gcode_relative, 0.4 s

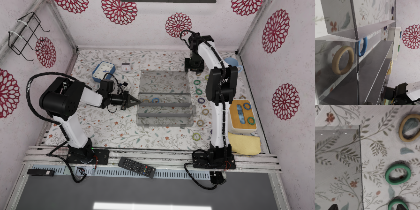R 478 -216 94, 16 1 -99, -3 -100 -1, 54. L 290 81 54, 10 -94 -32, 3 -32 95, 0. Camera -178 -43 831, 50 2 -86, 3 -100 0

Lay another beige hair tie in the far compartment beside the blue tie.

T1 G91 G1 X41.9 Y-48.6 Z-29.5 A-0.2 B-1.9 C-0.2 S54.9
